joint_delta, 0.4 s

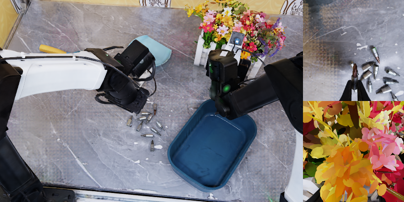R joints 29 115 45 47 41 16, 454 -184 91, 93 -25 -28, -26 -97 1, 67. L joints -40 98 58 -33 -4 -14, 281 87 56, 26 -13 -96, -41 -91 1, 10. Camera -118 -4 726, 52 5 -85, 9 -100 -1

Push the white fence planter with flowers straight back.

R473561594469460481499 L566607664464531593490
